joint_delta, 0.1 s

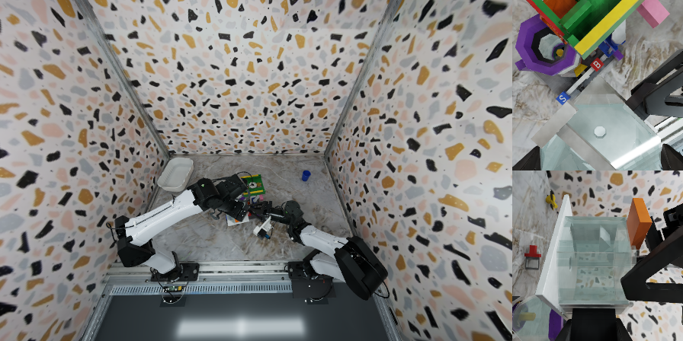R joints 34 67 18 47 -40 -89, 207 -36 217, 28 96 -2, 3 1 100, 32. L joints -58 91 96 -76 -8 -26, 195 27 247, 30 -22 -93, -53 -85 3, 93. Camera -138 -48 898, 64 -2 -77, -1 -100 1

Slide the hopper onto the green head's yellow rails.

R486516493461462503468 L490509575428495489502
